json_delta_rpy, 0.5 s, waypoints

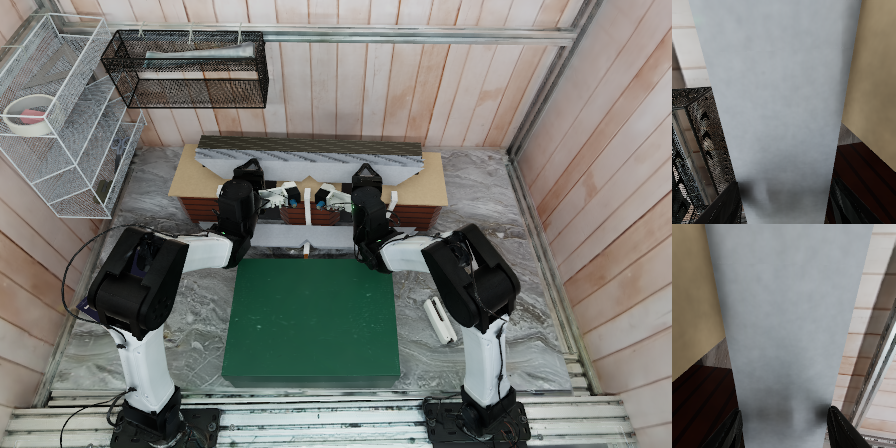R 513 -105 159, 99 -6 -15, 15 1 99, 59. L 529 159 159, 98 -6 -17, -17 4 -98, 59. Camera -123 -11 898, 56 -2 -83, -2 -100 1

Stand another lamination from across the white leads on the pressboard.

{"right": {"position": {"x": 0.6, "y": -0.8, "z": 0.4}, "rotation": {"roll": 0.9, "pitch": 0.3, "yaw": 0.0}, "grip": 0.79}, "left": {"position": {"x": -1.0, "y": 0.1, "z": 1.0}, "rotation": {"roll": -0.7, "pitch": -0.5, "yaw": 0.1}, "grip": 0.64}}
